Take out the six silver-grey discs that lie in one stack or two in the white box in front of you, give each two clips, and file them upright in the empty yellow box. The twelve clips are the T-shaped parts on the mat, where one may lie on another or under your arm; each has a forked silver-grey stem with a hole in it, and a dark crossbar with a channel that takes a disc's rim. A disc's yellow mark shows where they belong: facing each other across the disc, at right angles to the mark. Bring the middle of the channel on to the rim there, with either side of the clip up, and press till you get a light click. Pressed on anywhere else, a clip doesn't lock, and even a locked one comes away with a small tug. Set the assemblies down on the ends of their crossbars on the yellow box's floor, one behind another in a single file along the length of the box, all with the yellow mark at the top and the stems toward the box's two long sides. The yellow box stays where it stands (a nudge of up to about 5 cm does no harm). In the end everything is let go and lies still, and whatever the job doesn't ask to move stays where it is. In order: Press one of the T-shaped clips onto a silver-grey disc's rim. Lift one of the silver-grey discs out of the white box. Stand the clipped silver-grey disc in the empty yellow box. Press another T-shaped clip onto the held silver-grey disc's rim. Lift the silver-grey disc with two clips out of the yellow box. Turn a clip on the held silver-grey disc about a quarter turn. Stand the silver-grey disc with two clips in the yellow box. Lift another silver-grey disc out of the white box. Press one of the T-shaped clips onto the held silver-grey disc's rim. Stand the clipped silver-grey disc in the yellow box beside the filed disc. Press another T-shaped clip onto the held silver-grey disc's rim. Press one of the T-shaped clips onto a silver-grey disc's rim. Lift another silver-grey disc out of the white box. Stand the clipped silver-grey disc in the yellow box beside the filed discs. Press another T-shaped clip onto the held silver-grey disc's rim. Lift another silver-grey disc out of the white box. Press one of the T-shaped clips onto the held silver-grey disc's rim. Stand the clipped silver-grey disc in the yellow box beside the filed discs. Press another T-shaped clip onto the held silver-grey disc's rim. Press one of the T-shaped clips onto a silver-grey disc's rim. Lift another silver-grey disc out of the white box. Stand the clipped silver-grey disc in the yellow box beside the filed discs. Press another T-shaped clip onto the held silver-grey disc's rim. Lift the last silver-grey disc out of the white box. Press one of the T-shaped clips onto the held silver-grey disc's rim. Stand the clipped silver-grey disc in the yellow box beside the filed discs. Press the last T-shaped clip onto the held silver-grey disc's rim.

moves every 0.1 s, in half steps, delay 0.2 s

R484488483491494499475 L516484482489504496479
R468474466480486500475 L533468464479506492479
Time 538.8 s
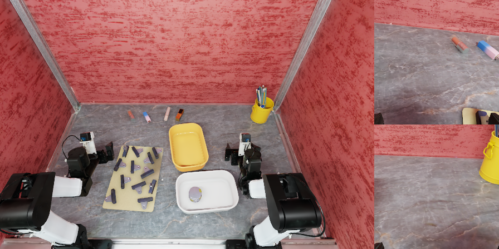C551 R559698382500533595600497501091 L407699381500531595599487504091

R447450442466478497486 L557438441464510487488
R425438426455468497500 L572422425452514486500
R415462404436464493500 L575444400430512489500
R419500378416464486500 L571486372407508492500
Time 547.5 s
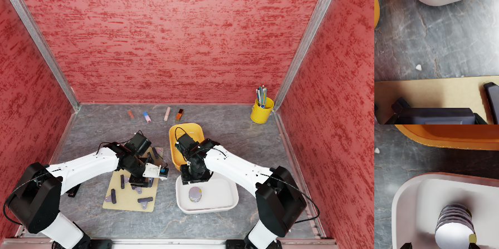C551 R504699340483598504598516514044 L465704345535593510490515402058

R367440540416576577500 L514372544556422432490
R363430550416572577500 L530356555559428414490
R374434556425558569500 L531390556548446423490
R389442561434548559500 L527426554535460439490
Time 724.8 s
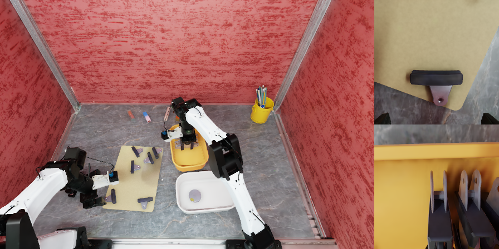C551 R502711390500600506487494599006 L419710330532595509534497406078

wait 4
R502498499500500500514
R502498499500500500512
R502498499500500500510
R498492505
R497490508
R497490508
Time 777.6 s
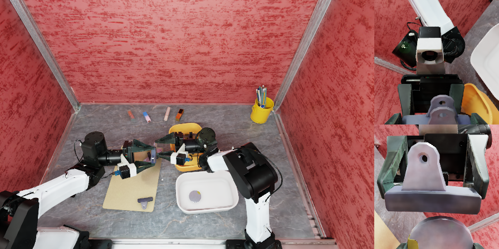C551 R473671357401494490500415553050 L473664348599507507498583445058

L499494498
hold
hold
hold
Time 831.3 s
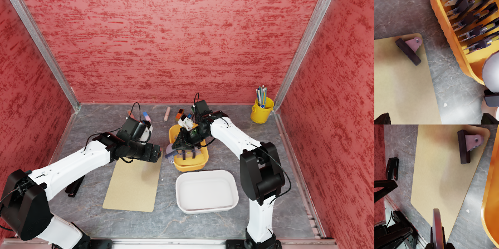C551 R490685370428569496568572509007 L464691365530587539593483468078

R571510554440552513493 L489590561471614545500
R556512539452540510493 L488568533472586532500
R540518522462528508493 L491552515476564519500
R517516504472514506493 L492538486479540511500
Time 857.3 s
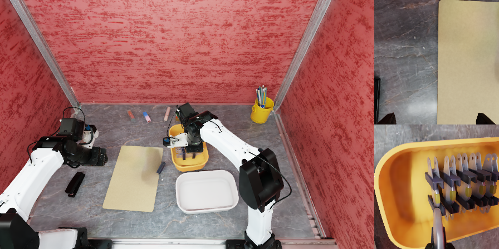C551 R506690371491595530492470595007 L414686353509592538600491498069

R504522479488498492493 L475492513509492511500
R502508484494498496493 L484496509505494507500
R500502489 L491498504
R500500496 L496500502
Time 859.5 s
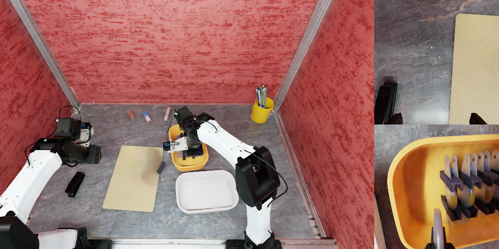C551 R507694368495597523492477597007 L410685355501590544600498501050

R506472528456594560493 L612526513485542504500
R497486519444600568493 L612524513487542506500
R488502514434602570493 L610524514486542508500
R485506515432600570493 L612526513486544508500
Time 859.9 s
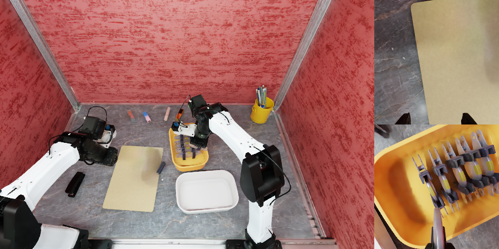C551 R511688375480596520534488593007 L427690357509594534598498480043

R486502523433598568493 L612526513486546508500
R487498532435594567493 L611528509487548510500
R491496541437590566493 L612528508485548511500
R494496546438586564493 L613530506483550512500
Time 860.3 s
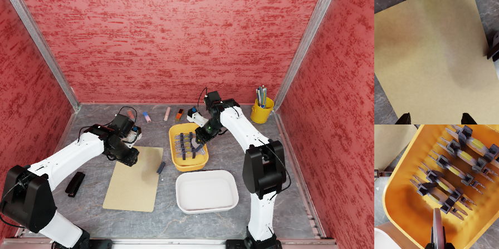C551 R513688379459591508573527562007 L446695359512597523591499458043

R497498545442576558493 L604530503483548512500
R502500540445566554493 L593528499483544512500
R499504529455548543493 L569522494486534508500
R496508521466534532493 L550516494490526507500
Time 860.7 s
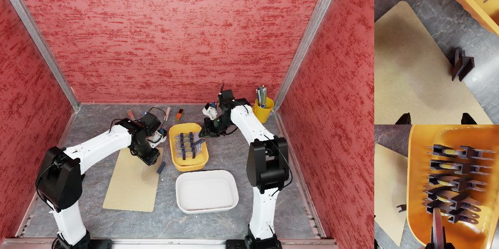C551 R516687386440580508580558516007 L465700363511598514578500437043

R489508511477518523493 L522508491493516503500
R488508507486510517493 L509504490494510502500
R486508504490504513493 L502504490494508502500
R488512503491502510493 L505504491496506502500
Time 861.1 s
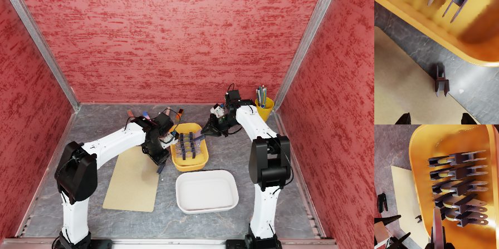C551 R518687389433574510573568493007 L472702364510599510571500429043

R488510503493500509493 L506504493496506502500
R491510504495498509493 L506504493496506500500
R490510502497498508493 L506502493
R494506502 L504504494
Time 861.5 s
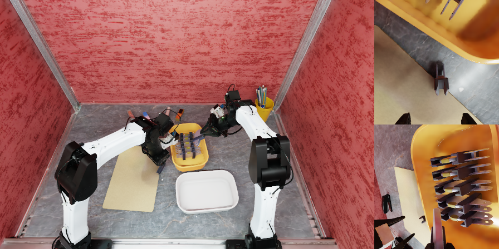C551 R517687389431572509571569490007 L472702363510599509570500428043

R496498502 L503502497
hold
hold
hold
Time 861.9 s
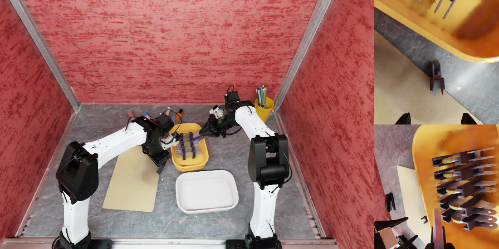C551 R517688389429570508570571490007 L473703363510599507568499427043

hold
L499518498500494500500
L502538495500490500500
L505556496501488502500
L505566496501486502500
L508558508503488501500
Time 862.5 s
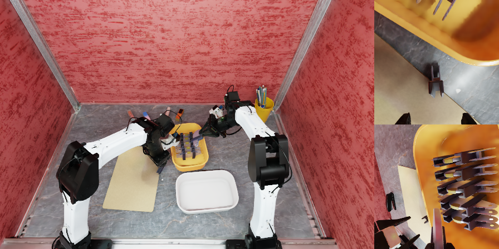C551 R516688389429570508569571490007 L473705362510599507569498428043

L504548515504490498500
L503532518504492498500
L500526515504494500500
L498518510
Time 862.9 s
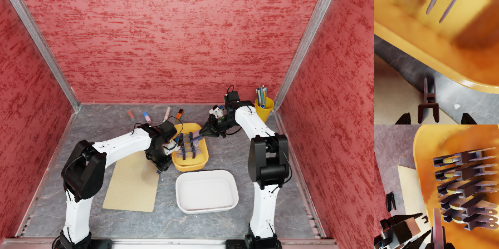C551 R516688389429570508569571490007 L475712362510599507571498430043

L494514507
L491510504
L491510504
L490510502
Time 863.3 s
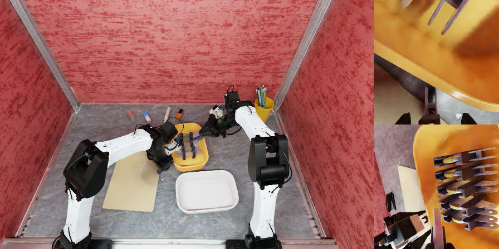C551 R516688389429570508569571490007 L476714363510599508571498430043

L490510502
L491508499
L494506501
hold
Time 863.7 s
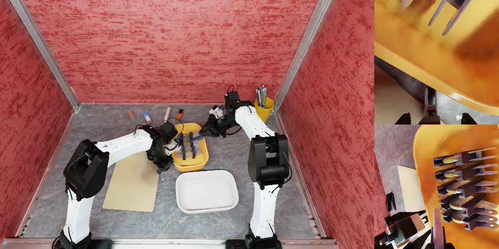C551 R516688389429570508569571490007 L475715363510599508572498430043

hold
hold
hold
hold
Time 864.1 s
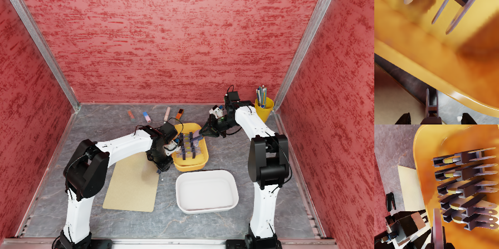C551 R516688389429570508569571490007 L475715363510599508572498431043

L496500502498500501466
L495500504498500501466
L495500504498500501483
L495498504500500500494
L495498504500500500494
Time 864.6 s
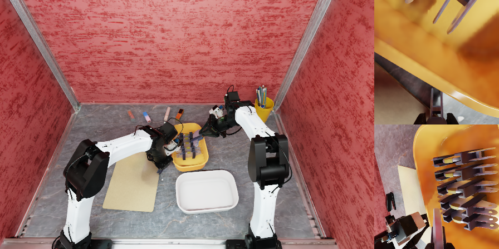C551 R516688389429570508569571490007 L475715363510599508573499431016

L496500502498500501494
L501484506502500499490
L504468509504500498490
L480462498510488513490
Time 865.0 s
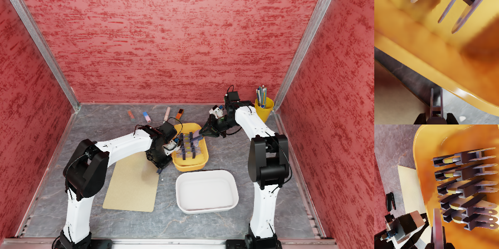C551 R516688389429570508569571490007 L475715363510599508573499432016

L454460489516476528490
L424466476530462544490
L402466464539454555490
L393468468550450557490
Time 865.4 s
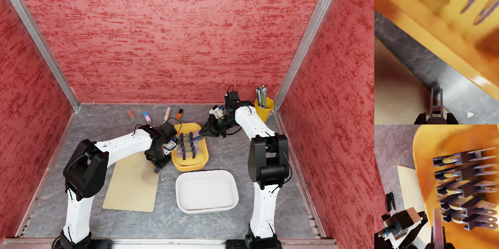C551 R517688389429570508569571490007 L471714363501599512577507437016

L393468483560450553490
L414476493556462539490
L438484498548472525490
L468488507536484513490
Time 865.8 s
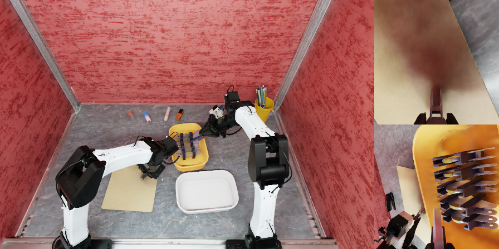C551 R517688389429570508569571490007 L457714356470592527581539457016

L484494509524490505490
L492496508515494500490
L497498503511496500490
L499496503506498499490
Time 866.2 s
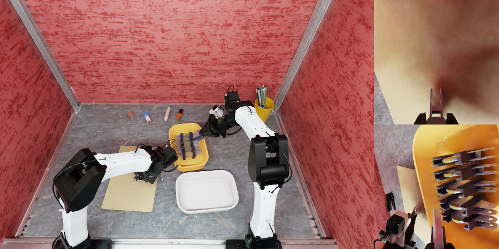C551 R517688389429570508569571490007 L451714355459583537579552469016

hold
L501496497504500498540
L501496497504500498540
L501496497504500498535
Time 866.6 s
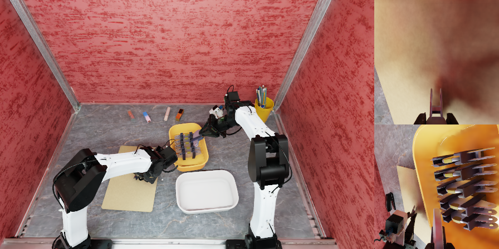C551 R517688389429570508570571490007 L451714355459582538580553471021

L501492502504498498508
L501490502
L501490502
L501490502
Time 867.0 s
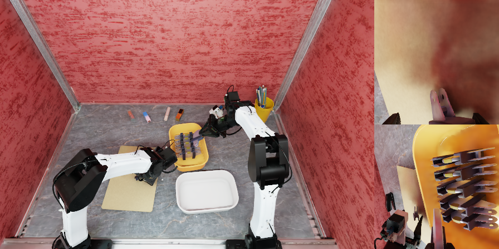C551 R517688389429570508570571490007 L451715355459582538580553472061

L501490502
L501490502
L501492502
L506494499
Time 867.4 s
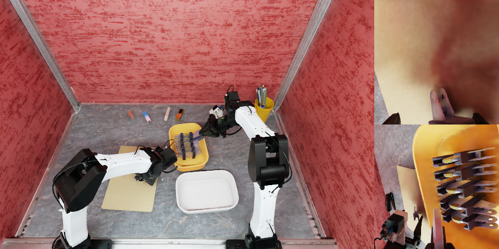C551 R517688389429570508570571490007 L451715355459582539580553473061

L512496497
L522494495
L530496494
L528492490
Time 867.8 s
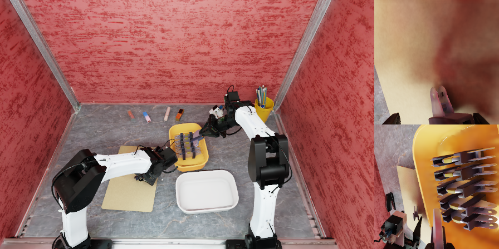C551 R517688389429570508570571490007 L452714355459582539580553473061

L523494488
L510482487490492502518
L500470489485488500518
L488482492468464481510
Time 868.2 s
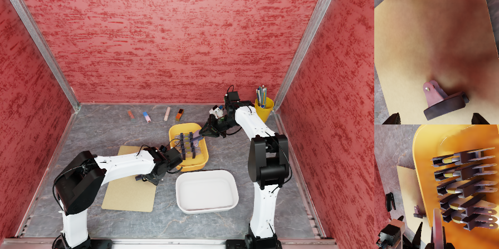C551 R517688389429570508570571490007 L457710354461582541581552474065

L477502488452444464500
L472522490440424447500
L482536484433416435500
L498542475434422433500
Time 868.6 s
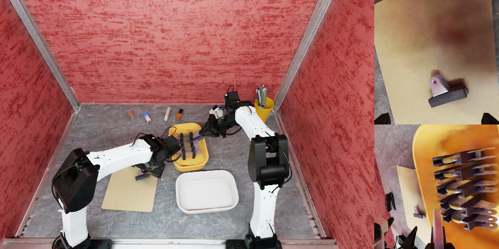C551 R517688389429570508570571490007 L456703356466590527591539485078

L510538472439428433500
L516530476454446448500
L516524482466462462500
L518520486476478475500
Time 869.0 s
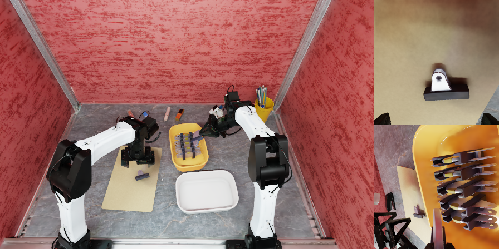C551 R517688389429570508570571490007 L450706356491599495598510519078

L518520486482490484500
L516522487485496489500
L511522489487498495500
L509522490488498497500
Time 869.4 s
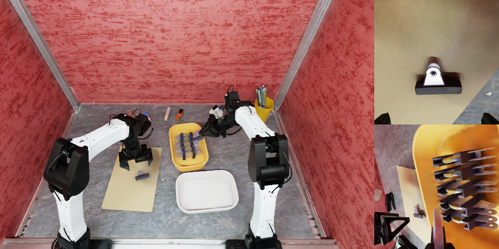C551 R517688389429570508570571490007 L451706356503599488595501530078

L507522491488498497500
L506518493490498498500
L502510495493498499500
hold
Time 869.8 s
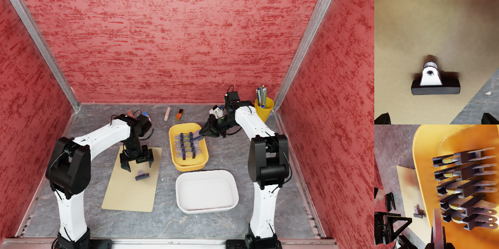C551 R517688389429570508570571490007 L452708355505599484595500531078

hold
hold
hold
hold
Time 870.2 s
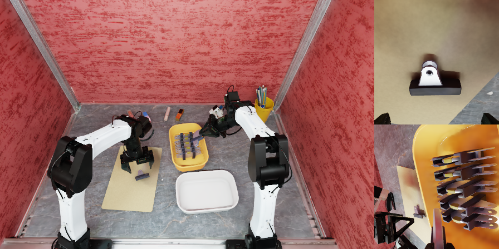C551 R517688389429570508570571490007 L452709354505598482595501532078

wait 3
L500520500
L499538498500498500500
L498554496
L499564492500496500500
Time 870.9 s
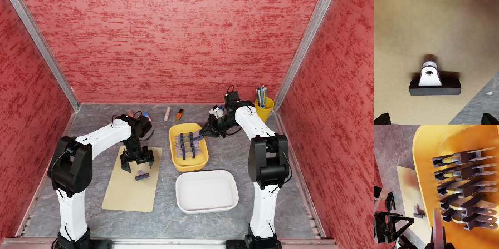C551 R517688389429570508570571490007 L452709354505598482595501532078

L501556497
L505546502
L506532504
L504526500
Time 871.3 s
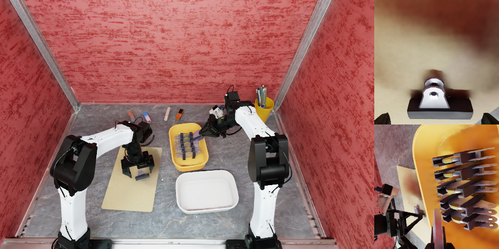C551 R517688389429570508570571490007 L452717353505598480594502533078

L503518497
L503514497
L503510497
L502510495
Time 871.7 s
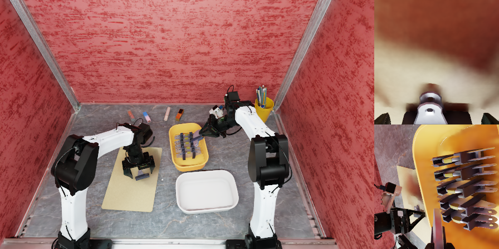C551 R517688389429570508570571490007 L452720353505598482594501534078

L501510493
L501510493
L501508493
L501504497
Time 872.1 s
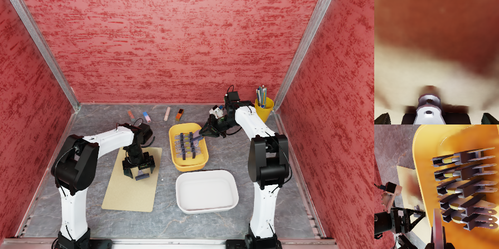C551 R517688389429570508570571490007 L452720353506598482594501534078

hold
hold
hold
hold
